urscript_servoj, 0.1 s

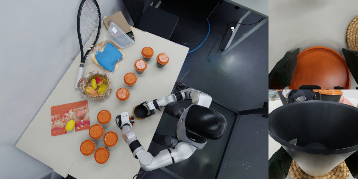R joints -16 -24 36 -12 21 7 6, 273 29 38, 66 73 -18, 73 -68 -3, 69. L joints -94 59 -105 15 -78 20 -23, 347 96 17, 30 -48 -82, -85 -53 0, 71. Camera 277 126 955, 11 -24 -96, -91 -41 0
servoj([-0.2726, -0.4183, 0.6314, -0.2077, 0.3749, 0.1292, 0.1027]) # right
rq_move(40) # right
servoj([-1.6431, 1.0350, -1.8406, 0.2602, -1.3667, 0.3504, -0.4054]) # left
rq_move(33) # left

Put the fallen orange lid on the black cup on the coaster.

rq_move(71) # right
rq_move(37) # left
